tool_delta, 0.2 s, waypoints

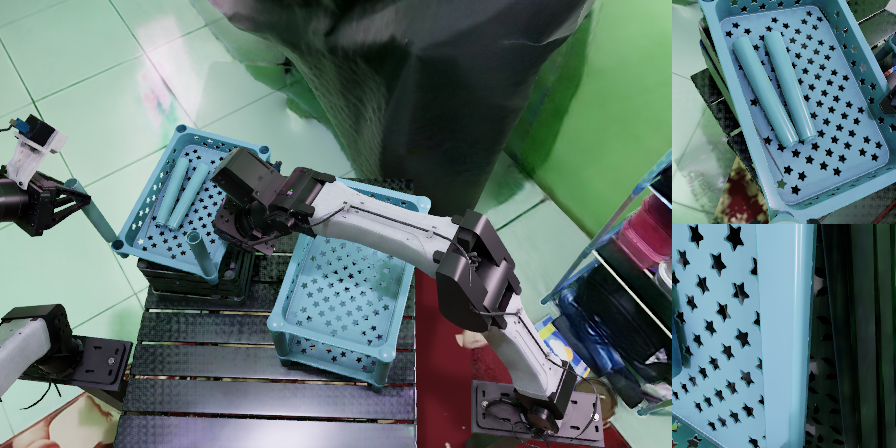R -176 846 437, -56 81 16, 78 58 -24, 12. L -375 722 436, 55 69 47, 77 -21 -60, 20. Camera 984, 0 88 48, 100 0 0

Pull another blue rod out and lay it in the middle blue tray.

R500500500500500500488 L502503499499502502480
